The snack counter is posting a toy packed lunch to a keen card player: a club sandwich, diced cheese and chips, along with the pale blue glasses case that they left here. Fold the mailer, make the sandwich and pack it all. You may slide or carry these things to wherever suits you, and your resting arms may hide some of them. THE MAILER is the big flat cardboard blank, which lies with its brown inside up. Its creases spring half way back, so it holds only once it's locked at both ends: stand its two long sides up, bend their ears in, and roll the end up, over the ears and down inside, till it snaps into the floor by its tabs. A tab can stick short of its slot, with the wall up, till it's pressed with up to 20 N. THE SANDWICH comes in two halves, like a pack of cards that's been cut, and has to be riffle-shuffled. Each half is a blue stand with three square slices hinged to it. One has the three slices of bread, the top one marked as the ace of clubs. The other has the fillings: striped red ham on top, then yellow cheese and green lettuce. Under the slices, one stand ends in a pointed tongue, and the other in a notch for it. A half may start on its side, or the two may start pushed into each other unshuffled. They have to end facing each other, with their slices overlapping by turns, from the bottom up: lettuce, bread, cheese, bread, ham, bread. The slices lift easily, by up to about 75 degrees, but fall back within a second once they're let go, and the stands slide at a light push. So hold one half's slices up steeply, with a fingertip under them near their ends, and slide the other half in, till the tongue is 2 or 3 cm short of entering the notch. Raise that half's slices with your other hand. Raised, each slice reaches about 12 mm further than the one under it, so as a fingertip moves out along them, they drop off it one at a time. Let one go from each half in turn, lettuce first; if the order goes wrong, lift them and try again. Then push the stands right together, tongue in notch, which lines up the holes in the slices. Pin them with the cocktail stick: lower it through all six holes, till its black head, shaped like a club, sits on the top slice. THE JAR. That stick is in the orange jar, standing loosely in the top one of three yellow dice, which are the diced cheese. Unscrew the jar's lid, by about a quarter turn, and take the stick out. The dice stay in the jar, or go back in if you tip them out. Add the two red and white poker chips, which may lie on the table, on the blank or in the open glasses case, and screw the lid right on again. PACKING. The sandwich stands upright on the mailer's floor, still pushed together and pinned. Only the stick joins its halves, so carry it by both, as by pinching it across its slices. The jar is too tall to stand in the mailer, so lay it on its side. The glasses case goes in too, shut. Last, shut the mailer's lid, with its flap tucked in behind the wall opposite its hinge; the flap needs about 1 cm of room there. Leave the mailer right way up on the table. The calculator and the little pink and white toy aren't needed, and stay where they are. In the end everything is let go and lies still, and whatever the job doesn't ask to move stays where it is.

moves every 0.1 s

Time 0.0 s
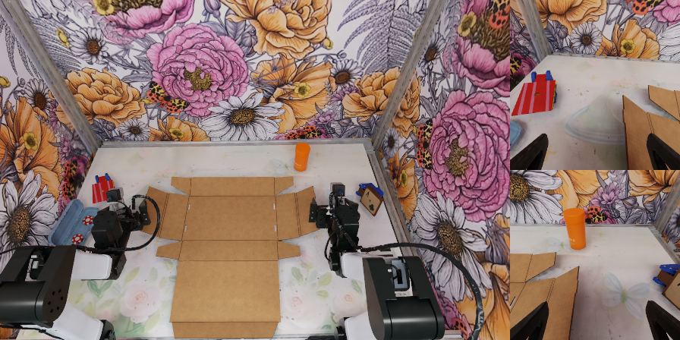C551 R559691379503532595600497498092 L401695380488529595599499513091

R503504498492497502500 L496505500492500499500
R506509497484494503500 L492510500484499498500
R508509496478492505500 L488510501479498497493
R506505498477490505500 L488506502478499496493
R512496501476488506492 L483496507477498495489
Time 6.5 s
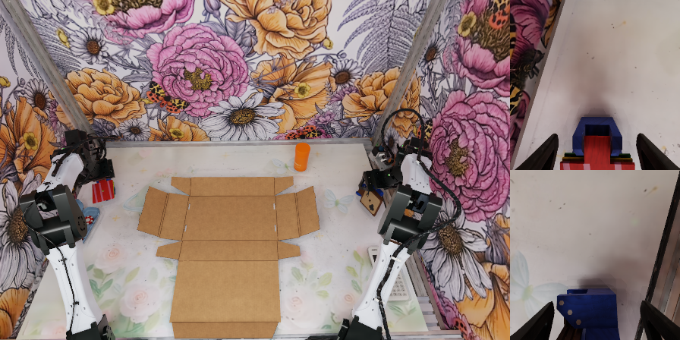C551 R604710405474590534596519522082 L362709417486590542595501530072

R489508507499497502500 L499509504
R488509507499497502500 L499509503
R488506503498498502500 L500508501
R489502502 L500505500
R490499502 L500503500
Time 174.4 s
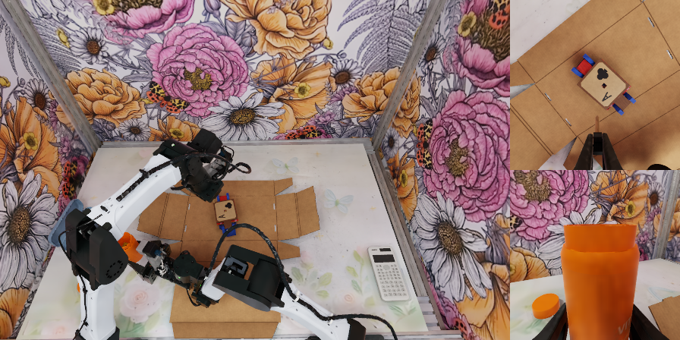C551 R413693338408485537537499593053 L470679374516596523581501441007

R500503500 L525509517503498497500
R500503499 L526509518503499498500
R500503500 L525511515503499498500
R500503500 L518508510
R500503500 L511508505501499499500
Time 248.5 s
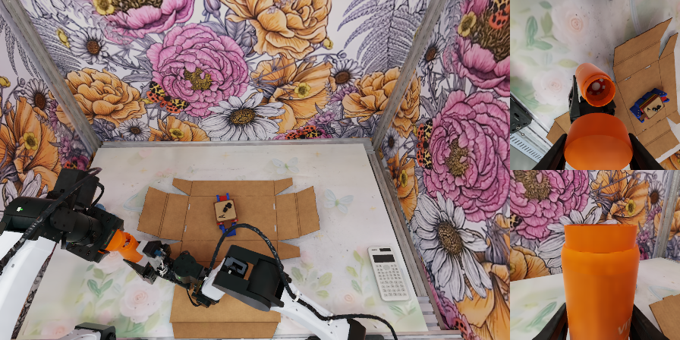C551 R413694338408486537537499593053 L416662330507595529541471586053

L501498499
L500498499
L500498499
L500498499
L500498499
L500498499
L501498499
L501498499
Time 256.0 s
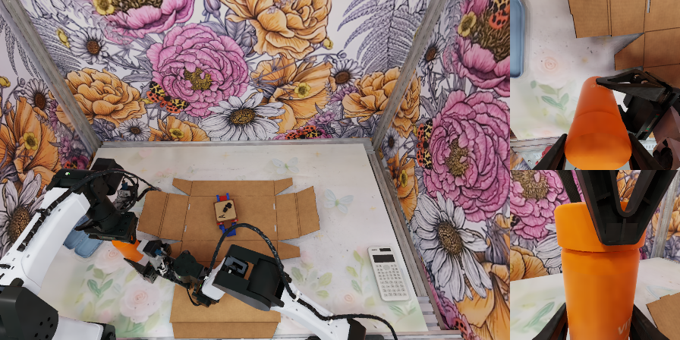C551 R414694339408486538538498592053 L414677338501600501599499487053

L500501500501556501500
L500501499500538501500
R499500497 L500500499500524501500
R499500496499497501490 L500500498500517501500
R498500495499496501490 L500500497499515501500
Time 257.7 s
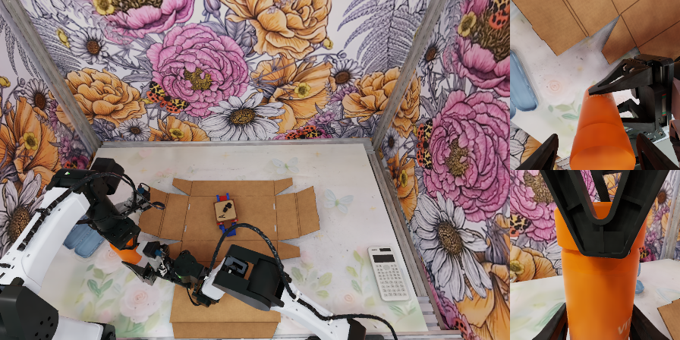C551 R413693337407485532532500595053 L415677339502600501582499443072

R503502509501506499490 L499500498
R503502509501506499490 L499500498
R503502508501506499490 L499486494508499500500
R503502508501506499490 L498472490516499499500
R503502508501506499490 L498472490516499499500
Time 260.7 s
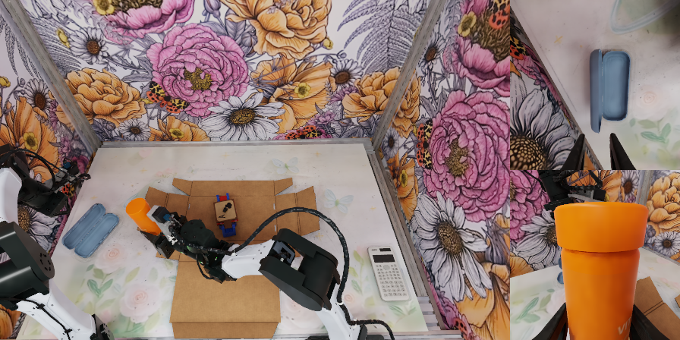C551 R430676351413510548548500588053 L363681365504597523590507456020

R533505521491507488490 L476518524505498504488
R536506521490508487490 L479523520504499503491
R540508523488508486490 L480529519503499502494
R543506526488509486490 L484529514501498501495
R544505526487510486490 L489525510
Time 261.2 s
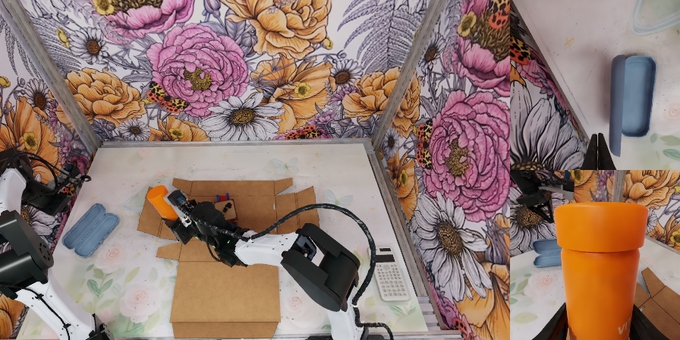C551 R443678361421528555557500582053 L358690370503597524590508457000

R543505524487509486490 L492517507
R542499524488509487490 L493510505
R540490525490509489490 L494508504
R540483525491509491490 L495506503
R531482518493507493490 L495506502
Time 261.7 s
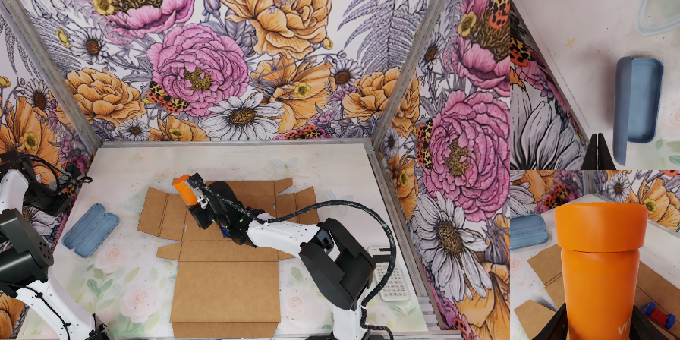C551 R458681372435548559568501573053 L357692372502597525590509457000

R533484515493507494490 L495506502
R536485514493507495490 L495506502
R542485517493508495490 L495506502
R536482515495507497490 L495506502
R536481512495507498490 L495506502
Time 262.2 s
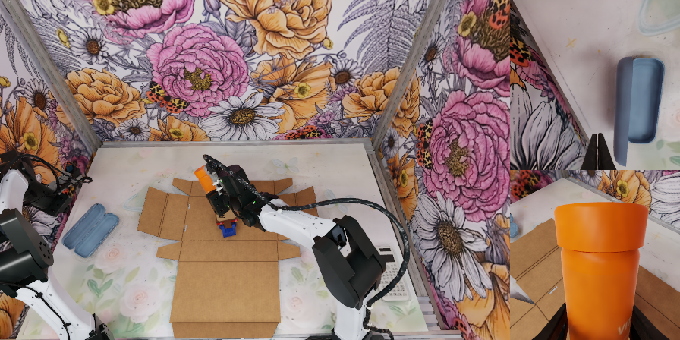C551 R472680380447558562576500565053 L357692372502597525590510457000

R537484508494507499490 L496506501
R542486508493509499490 L498504500
R533485506495507500490 L499502500
R534487506494507500490
R535488505494507500490
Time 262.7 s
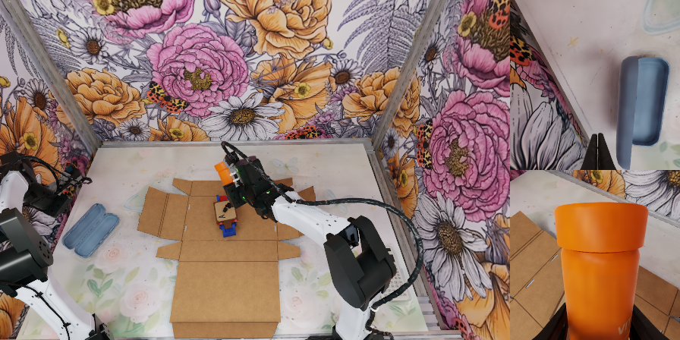C551 R486681385456564563582501557053 L356693372501597526590510457000

R541489506493509500490
R533486504495507501490
R534486504494507500490
R534487504493507500490
R540489505492508500490
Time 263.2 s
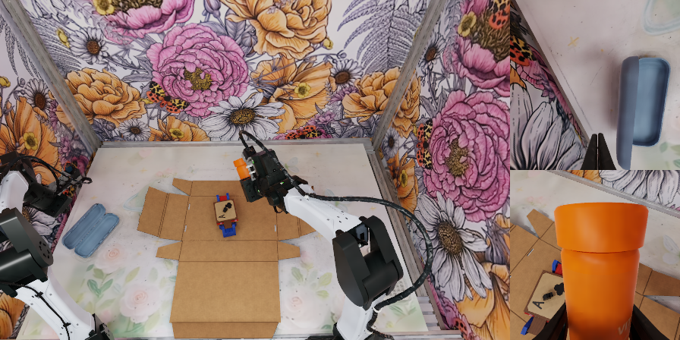C551 R500681389465570562588502547053 L356693372501597526590510458000

R532489503494507500490
R534492501493507500490
R534492501493507500490
R540493504492509499490
R532492503493507500490
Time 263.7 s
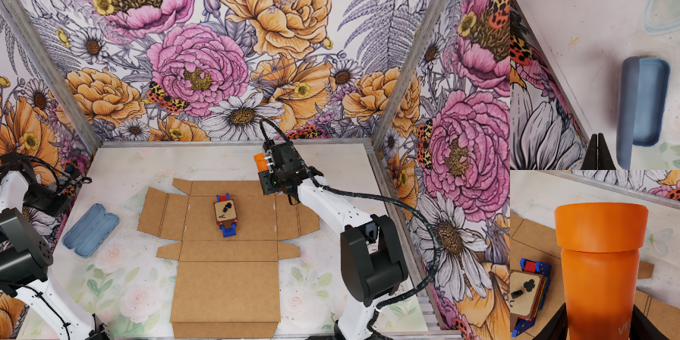C551 R514681393474575561593503536053 L356693372501597526590510458000

R533495502492507499490
R534501501491507498490
R540505503489508498490
R532508501490507498490
R533510501489507498490
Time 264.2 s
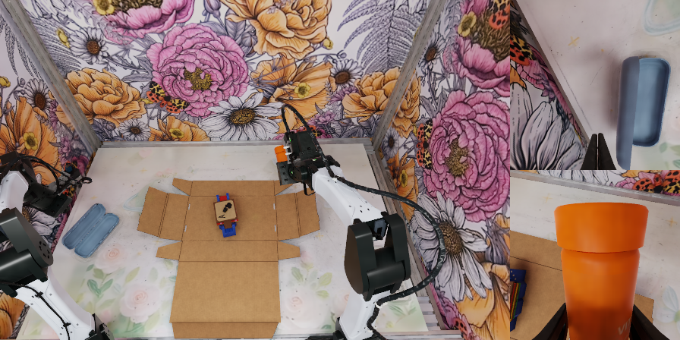C551 R529679397483578560597503524053 L356693372501597526590510458000

R534511500488507497490
R540509503487508497490
R533507501489506498490
R534509499489506498490
R534511497488506497490
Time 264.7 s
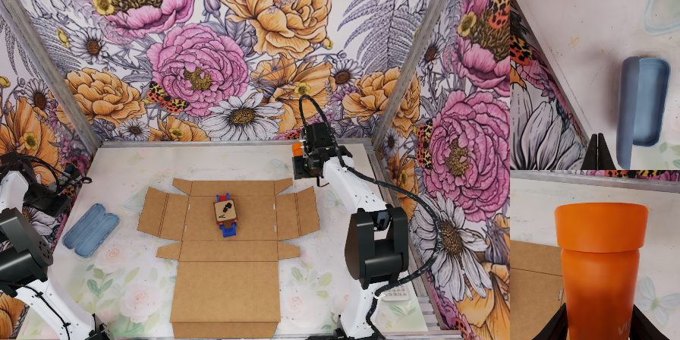C551 R541680401491583554599502514053 L356693372501597526590510458000

R539511500487508497490
R545515499486509498490
R548519496485510498490
R545521492485509498490
R541525489484508499490
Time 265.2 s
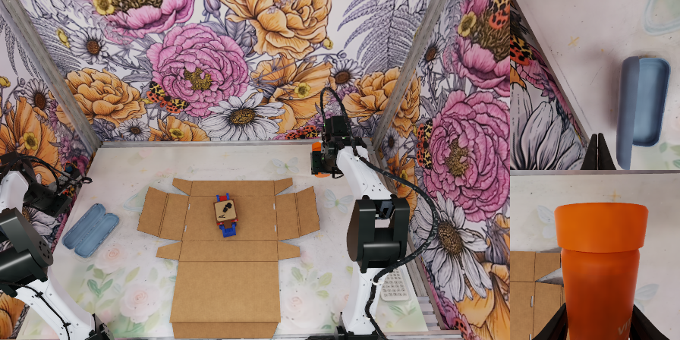C551 R558685405499589546600501500053 L356693372501597526590510458000

R538527486483508500490
R539529484483508501490
R539530482482508501490
R539530481482508502490
R538529481482508502490
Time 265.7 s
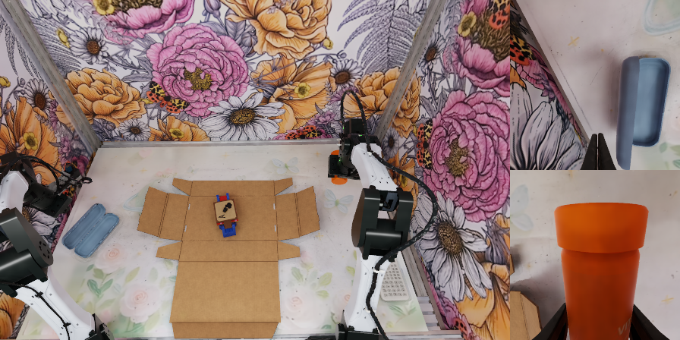C551 R574694404503594534599501488053 L356693372501597526590510458000

R525521481485505502490
R522519483486505502490
R519517485488504502490
R520516488489504502490
R519518486488504502490
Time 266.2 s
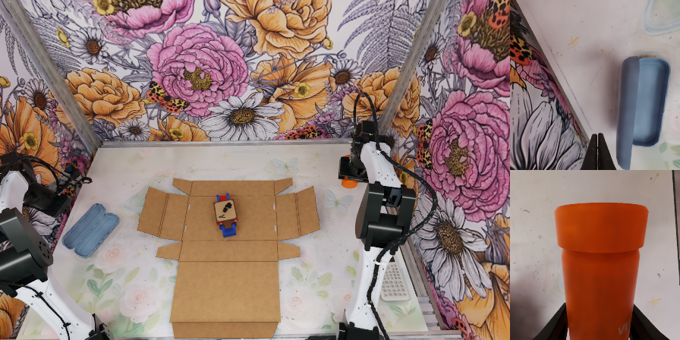C551 R584700405505596527598501480053 L356693372501597526590510458000

R518516484488504502490
R514514484489503502490
R507510483490502502490
R503508484491501502490
R500506484492500502490
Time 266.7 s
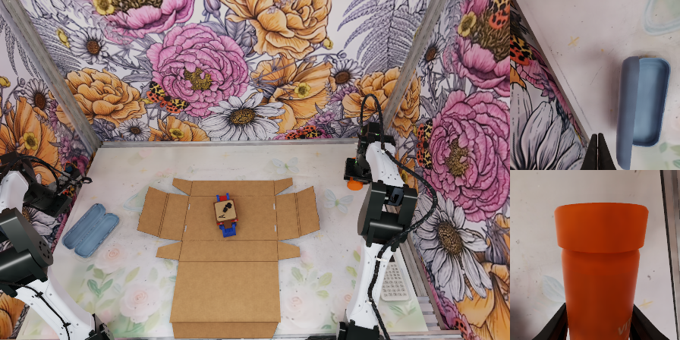C551 R589702405506597523597500477053 L356693372501597526590510458000

R500505487493500502490 L501501499499500499500
R501505490495500501490 L501501498
R502504493496500501490 L501501498
R502504496497500501490 L501500497498500499500
R502504497498500501490 L502500497
R502504495 L502500497
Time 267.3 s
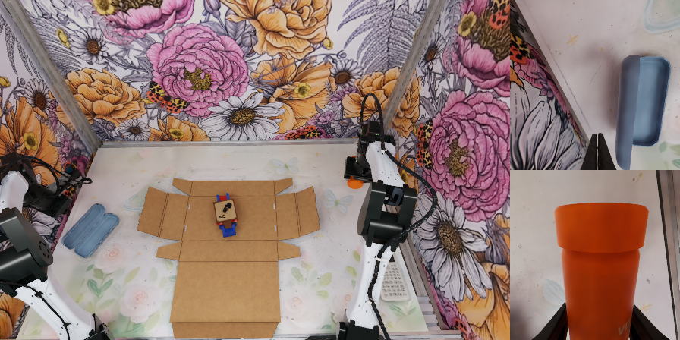C551 R589702407506596526597500477053 L356694372502597525590509458000

R502505493496500501490 L502499498
R501506490495500501490 L501498498
R501506489494500501490 L501498498
R501506489494500501490 L501498498
R500506489494500502490 L501498498
R500506489494500502490 L501498498
R500506489494500502490 L501498498
R500506489494500502490 L502498498
R500506489494500502490 L501498499
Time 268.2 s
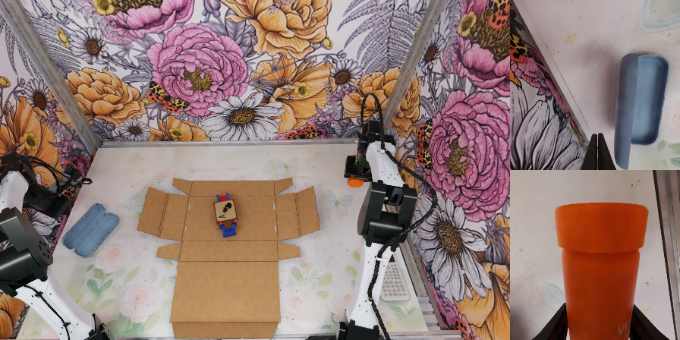C551 R589702407507596527597500477053 L356694371502597524590508458000

R500506489494500502490 L501498500
R500505490495500501490 L500498500
R499503492497500501490 L500498501
R498501495 L500498501
R498501495 L500498501
R498501495 L500498501
R498501495 L500498501
R498501495 L500498501
R498501495 L500498501
R498501495 L500498501
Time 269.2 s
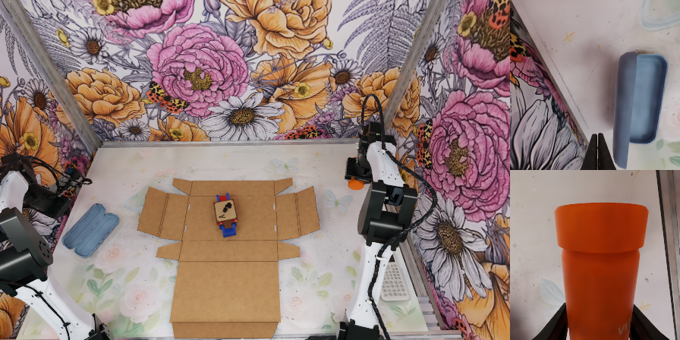C551 R590703406506597523597500476053 L356694371502597523590508458000

R498501495 L500498502
R498501495 L499498502
R498501495 L499498502
R498509495497500501490 L501509501498501499500
R498516495495500501490 L502520500495501497500
R498524495494500502490 L504530499493501496500
R498530494492500502490 L505534499492502495500
R498531494492500502490 L508525498494502497500
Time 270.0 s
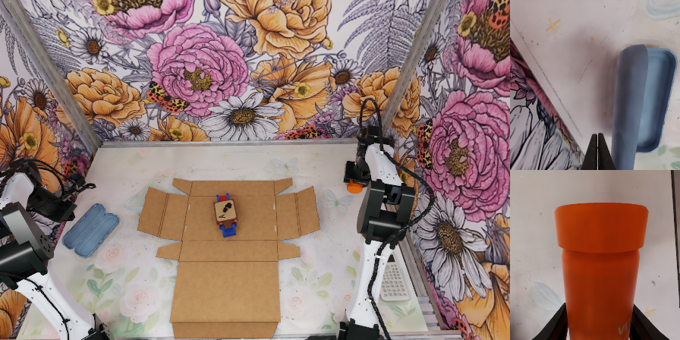C551 R590707405505598520597500476053 L357702370507598517591501458000

R498528495493500502490 L511516497496502498500
R499516497496500501490 L515506494
R499507499 L519502493
L521498493
L520490495
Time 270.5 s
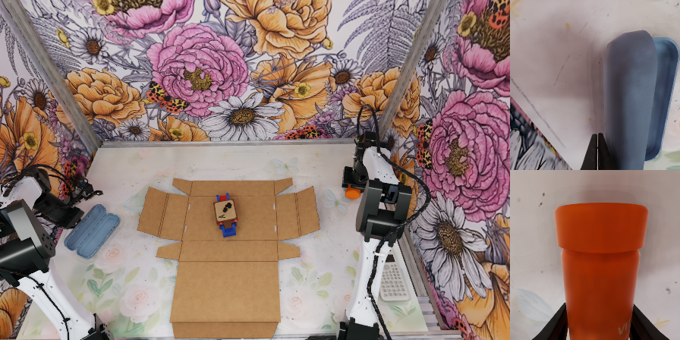C551 R590715404504599514597500476053 L361709367510599510590495457000

L514485498503500502500
L513485498503500501500
L513488498503500501500
L514490496
L514490496
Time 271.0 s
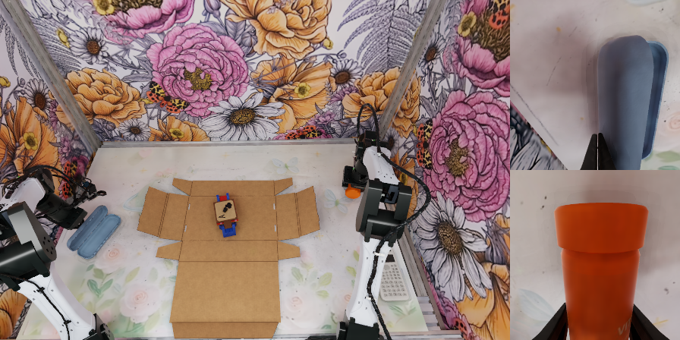C551 R590714404504599515597500476053 L364708366509599511590496457000

R499502499 L514491497
R499502500 L514491497
R500501501 L515492497
L513491498
L510491498
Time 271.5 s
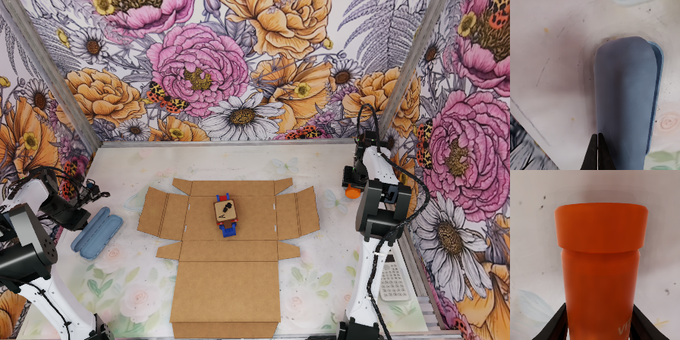C551 R590714404504599514597500476053 L367708365509599511590496457000

L508491499
L507491499
L507491499
L507491499
L507491499
L507491499
L506492499
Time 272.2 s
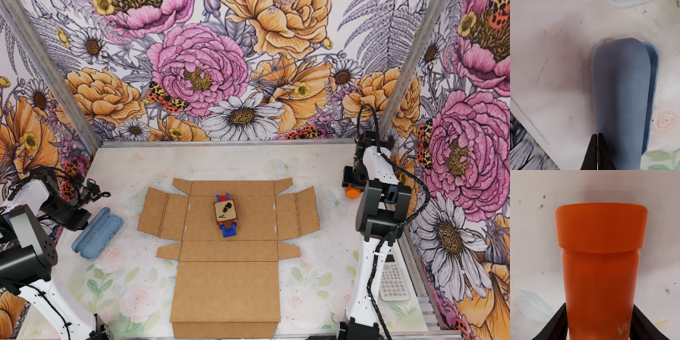C551 R590714404504599514597500476053 L368706365508599512590497457000

L505495500
L503498500
hold
hold
L505503499501500500500
L509506498502500500500
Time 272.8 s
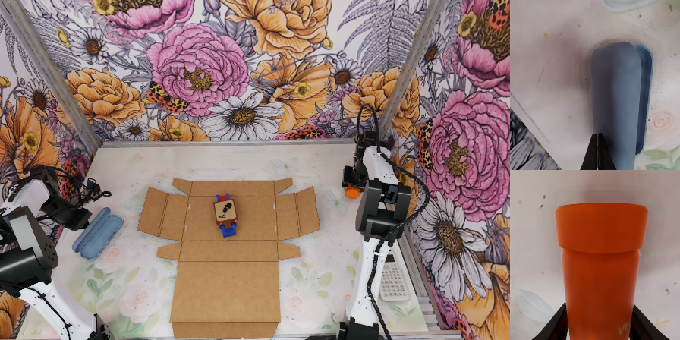C551 R590714404504599514597500476053 L369706364508599513590498456000

L511508497
L511508498
L506506501
L504506502
L503506502
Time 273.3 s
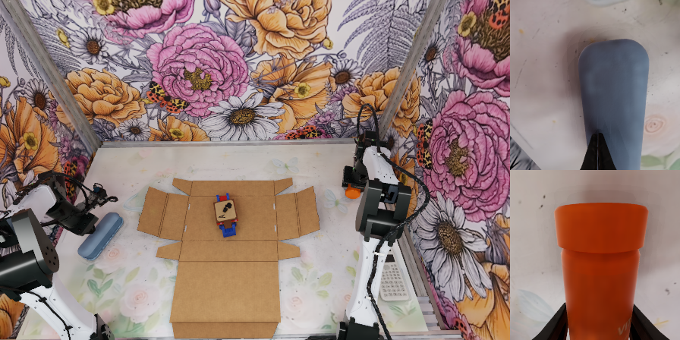C551 R590714404504599514597500476053 L373709362508599513590498456000

L503506501501499500500
L503506501
L502507502
L502508502
L501506502
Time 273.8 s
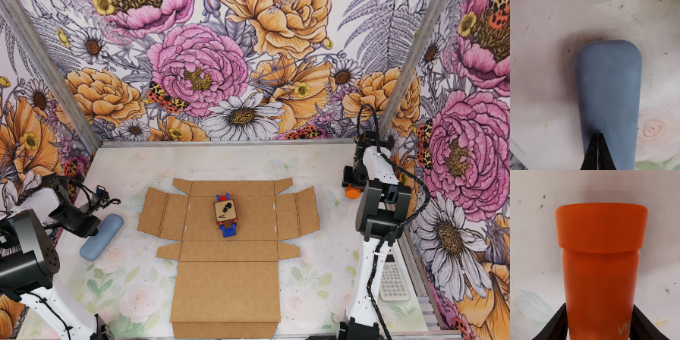C551 R590714404504599514597500476053 L374711361508599513590498457000

L500504502
L500505502
L500505502
L500505502
L500505502
L500505502
L500504502
L500504502
L500504502
L500504502
L500504502
L500504502
L500504502
R500500500501500500514 L500489505505500501500
R500500500500500500505 L500474508510500503500
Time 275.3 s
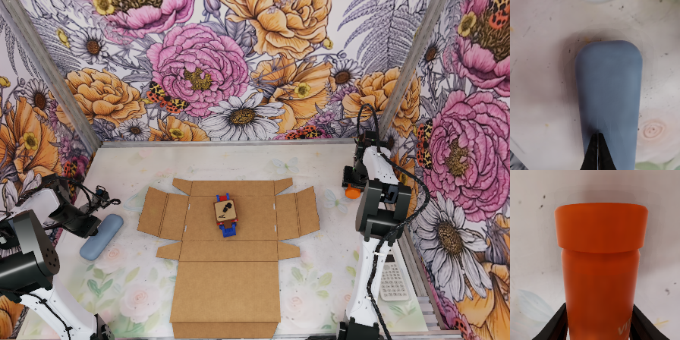C551 R590714404504599514597500476057 L374711362508599514590499457000

L499460511514500505500
R500500499500500500495 L499458510514500504500
R500486502504500500512 L502462508513499501508
R500471505508499499513 L507472504511498497508
R500457508511499498508 L511476501510497494507
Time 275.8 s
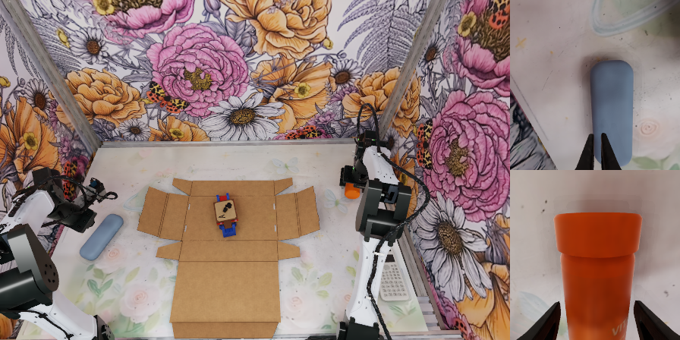C551 R590713405504599516597500476069 L375700364504596528590509458006

R500454507512499498500 L510479500509498494500
R498445506515499499500 L512479501510497493507
R496443505517499499500 L513482500510496492507
R493443502518498500500 L516484498510495490505
R494453503515498501500 L513484499508496491500
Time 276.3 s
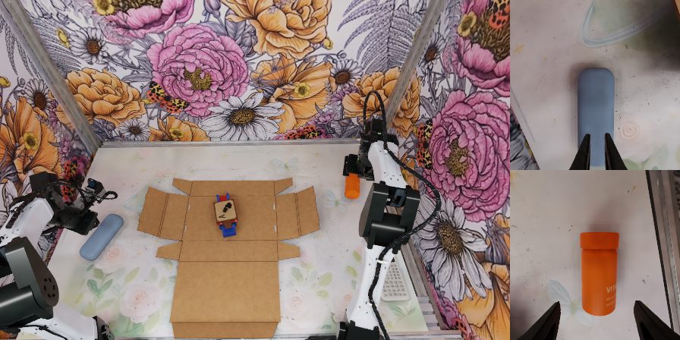C551 R589697407506595532597502477070 L380697362510593536593505463012

R488456498518497503500 L516483499510494489509
R482458493521496506500 L520482497511493486509
R482465490519496506500 L519484496510494487505
R482463492521496507500 L518482498511494487506
R481467493522496508500 L517482500511494488506
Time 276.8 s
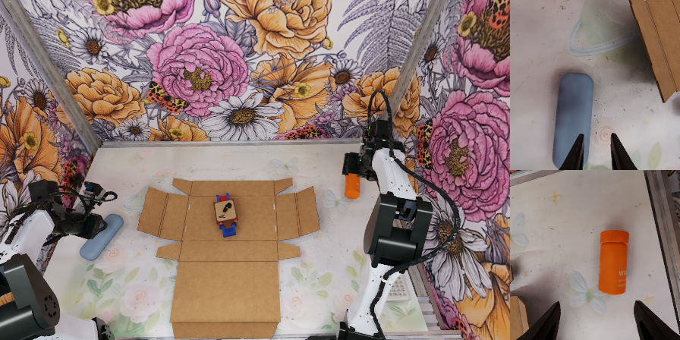C551 R584687402499588547598511482070 L387694359519587545595495470025

R476479481520495510500 L520482497512493486513
R472482475520494512500 L523480496513492485510
R474481478520495511500 L521479497513492485506
R473478479521495511500 L522478498514492485510
R473476479522494511500 L522478499514493485510
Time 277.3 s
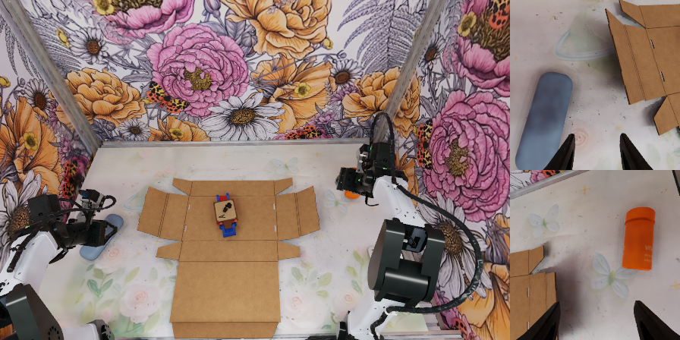C551 R574686389486579559596526489070 L395692355526578556596483479043

R474479479520494511500 L521479499514494486505
R473478477521494511500 L522478501515494486509
R472478476521494512500 L523478503516493487509
R473480476520495511500 L522478504516493488505
R474481475520496511500 L525483506517491488500
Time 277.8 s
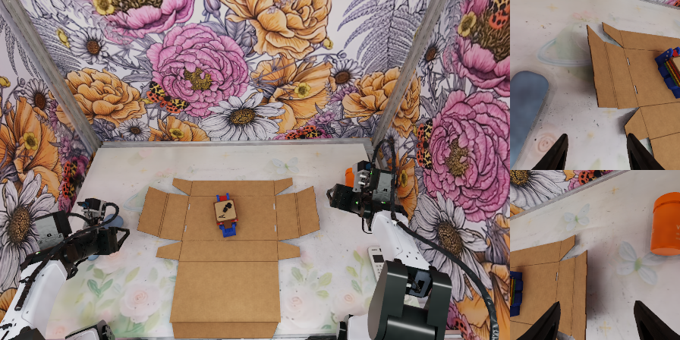C551 R565684378474567570593538498070 L404690351531567567595472485054

R474483473520496510500 L527489509518488489500
R477486476518497509500 L524492510517488490500
R479489482514498507500 L519495509512488491500
R482492488512499505500 L516496509509489491500
R480498487509498504500 L520501505506491491500
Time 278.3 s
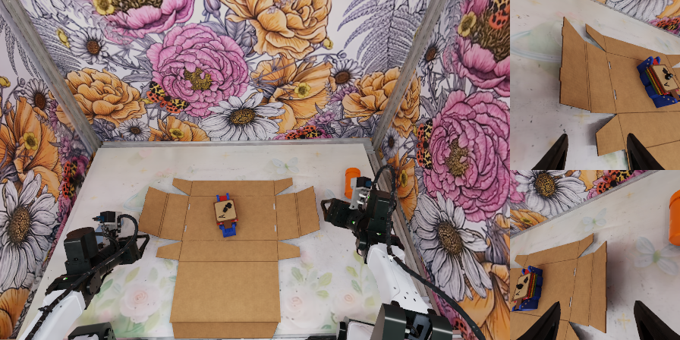C551 R558683367468553578589546505070 L419696349534556575591459489054

R483499488508499503500 L515500504505493492500
R480504485506500502493 L510496506505493494500
R477510482505501502493 L507492508506493495500
R473517477504502502500 L510493507506495495500
R482514483504503502500 L506492507506495496500
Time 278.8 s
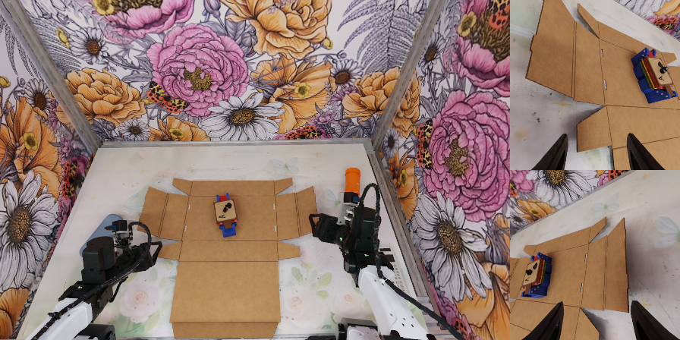C551 R548689359464552578587549507063 L426702346537556574587452493054

R482513485503503502495 L500489509506495498500
R482511487503503502495 L496485511507495499500
R478512484503502502500 L496484511507496500500
R482512485503502502500 L496486510506498500500
R491506492503503502500 L497486509506498501500
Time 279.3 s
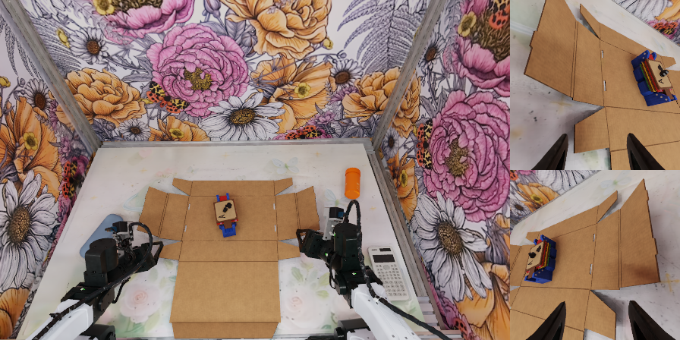C551 R539696351462553575586551507059 L426702346535555576587450495054

R495505495502504501500 L497489507505498501500
R497505495502503501500 L497491506504499501500
R496507493 L497492505503499501500
R497507493502502500500 L497493504
R497505495502502500500 L497494504502499501500
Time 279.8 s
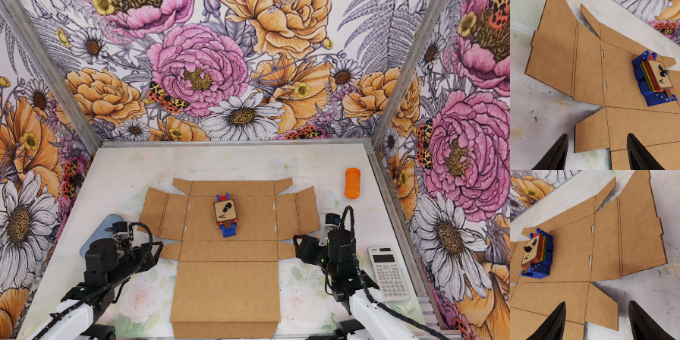C551 R537699349463556574586551505059 L426702346535555576587450496054

R496503496502501500500 L496495503
R498505495 L496495503501499501500
R498507494501501500500 L497496502
R498507494 L497496502500499501500
R499504496 L497494503
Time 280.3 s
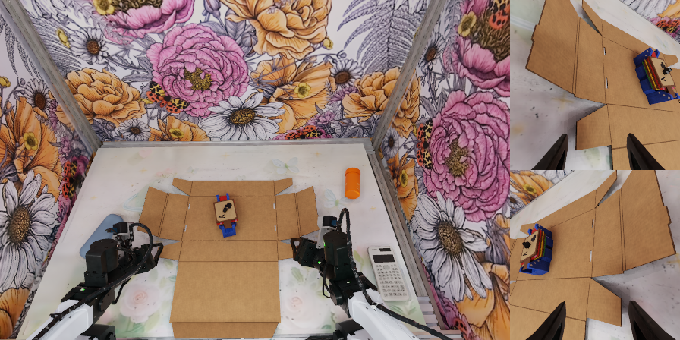C551 R535701347463557573586551504059 L426703345535557575587450497054

R500502498 L497494504
L497492505503499501500
L497491506503499501500
L497491506503499501500
L497491506503499501500
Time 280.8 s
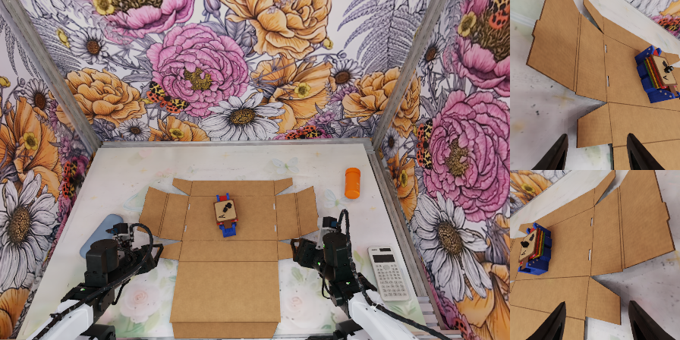C551 R535701346463557573586551503059 L426703345535557574587450497054

L497491506503499501500
R500498501 L497491506503499501500
R500497502 L497491506503499501500
R500497501 L498491506503499501500
L498491505503500501500
